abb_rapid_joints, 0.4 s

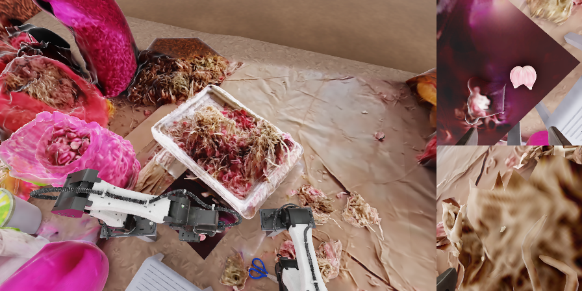R joints 176 168 38 45 -54 -49, -195 -432 122, -12 -80 -58, -77 44 -46, 93. L joints -98 86 55 -53 -2 -1, -27 47 410, 2 -9 -100, -99 11 -3, 62. Camera -174 -36 1244, 50 -1 -86, -4 -100 -1
T_ROB_R: MoveAbsJ [176.1,167.7,38.2,45.2,-54.3,-48.8], vmax, fine, tool0;
T_ROB_R: g_MoveTo 93.3;
T_ROB_L: MoveAbsJ [-97.6,86.1,54.6,-53.2,-2.2,-0.6], vmax, fine, tool0;
T_ROB_L: g_MoveTo 62.0;

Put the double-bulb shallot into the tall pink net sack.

T_ROB_R: MoveAbsJ [176.1,167.7,38.2,45.0,-54.2,-49.2], vmax, fine, tool0;
T_ROB_R: g_MoveTo 93.9;
T_ROB_L: MoveAbsJ [-98.7,89.9,56.9,-49.8,-0.3,0.3], vmax, fine, tool0;
T_ROB_L: g_MoveTo 62.9;
